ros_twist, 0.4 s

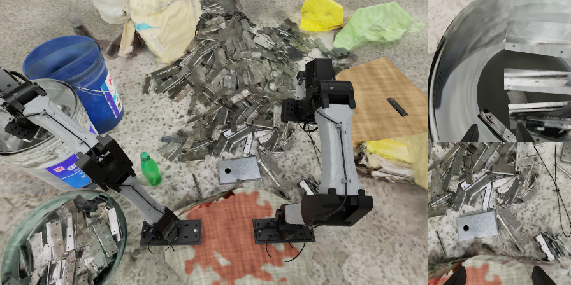R 281 -208 434, 46 3 -89, -7 -100 -7, 61. L 243 624 433, 9 65 -76, 99 -13 1, 35. Camera -193 44 1030, 54 0 -84, -2 -100 -1

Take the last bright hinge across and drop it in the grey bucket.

right_twist: {linear: {x: 0.000, y: -0.002, z: 0.001}, angular: {x: -0.01, y: 0.00, z: 0.00}}
right_gripper: {position: 0.061}
left_twist: {linear: {x: 0.002, y: -0.001, z: -0.001}, angular: {x: 0.00, y: -0.02, z: 0.02}}
left_gripper: {position: 0.036}
